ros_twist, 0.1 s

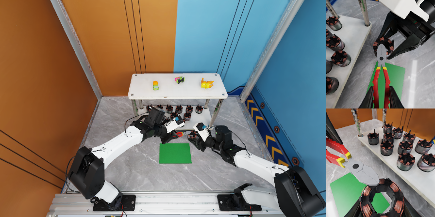R 297 -97 138, 56 71 -43, 78 -62 0, 49. L 279 0 187, 20 -72 -66, -96 -27 0, 24. Camera -133 65 874, 66 0 -76, 0 -100 0

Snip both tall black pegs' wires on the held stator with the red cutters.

right_twist: {linear: {x: 0.000, y: 0.000, z: 0.000}, angular: {x: 0.00, y: 0.00, z: 0.00}}
right_gripper: {position: 0.007}
left_twist: {linear: {x: -0.030, y: -0.028, z: 0.029}, angular: {x: -0.08, y: -0.04, z: 0.05}}
left_gripper: {position: 0.045}
